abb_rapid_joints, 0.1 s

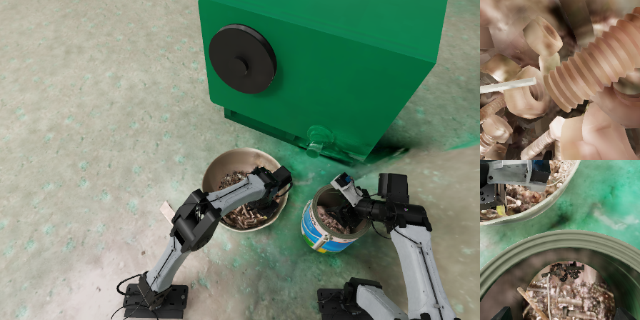R joints -7 62 57 -58 -31 -43, 253 -253 205, 45 47 -76, 69 -72 -4, 74. L joints -49 131 107 -65 0 -12, 289 -31 42, 1 -3 -100, -62 -78 1, 13. Camera -81 43 974, 54 1 -84, 2 -100 0
T_ROB_R: MoveAbsJ [-6.9,61.6,56.7,-58.1,-31.0,-42.8], vmax, fine, tool0;
T_ROB_R: g_MoveTo 73.8;
T_ROB_L: MoveAbsJ [-49.4,130.6,106.8,-64.6,0.2,-11.6], vmax, fine, tool0;
T_ROB_L: g_MoveTo 12.7;

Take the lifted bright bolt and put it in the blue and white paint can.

T_ROB_R: MoveAbsJ [-2.9,60.9,58.2,-52.7,-41.9,-41.7], vmax, fine, tool0;
T_ROB_R: g_MoveTo 78.7;
T_ROB_L: MoveAbsJ [-47.8,124.4,105.1,-67.6,9.7,-13.7], vmax, fine, tool0;
T_ROB_L: g_MoveTo 0.0;
